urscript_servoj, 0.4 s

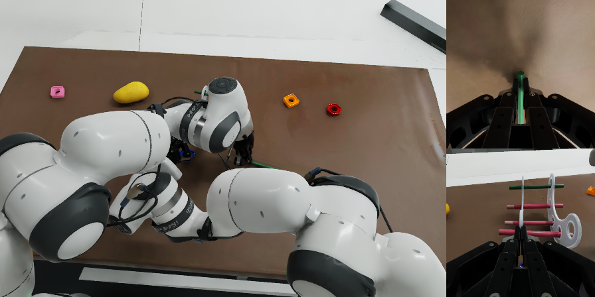R joints 51 42 17 -90 -90 102 128, 512 147 95, 91 -26 -31, -27 -96 1, 4. L joints -41 28 -4 -105 -17 138 -104, 482 -67 16, -7 -25 -97, 96 -26 0, 8. Camera 14 -5 929, 48 2 -87, 6 -100 1
servoj([0.8890, 0.7247, 0.2908, -1.5700, -1.5671, 1.7767, 2.2329]) # right
rq_move(242) # right
servoj([-0.7110, 0.4862, -0.0766, -1.8267, -0.3026, 2.4048, -1.8204]) # left
rq_move(230) # left

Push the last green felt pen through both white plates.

rq_move(255) # right
servoj([-0.7161, 0.3956, -0.0562, -1.7381, -0.2821, 2.1989, -1.8749]) # left
rq_move(254) # left
